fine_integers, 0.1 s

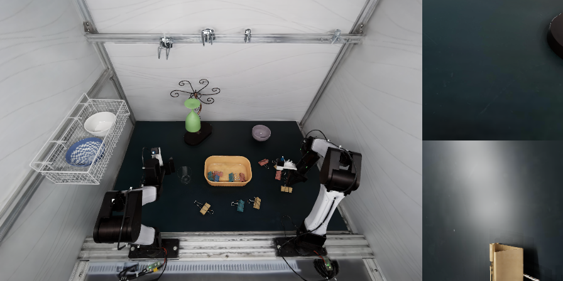R 273 -326 55, -33 43 -84, 85 -25 -46, 1. L 382 319 102, 91 5 -42, 8 -99 7, 88. Camera -133 78 880, 64 -1 -77, -1 -100 1
27340,-32623,5465,-21134,-14566,401,149,38235,31914,10219,26315,1691,16812,8779

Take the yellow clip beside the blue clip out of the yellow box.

26682,-31495,5345,-20556,-14004,33,1624,38244,31918,10237,26310,1687,16821,8800
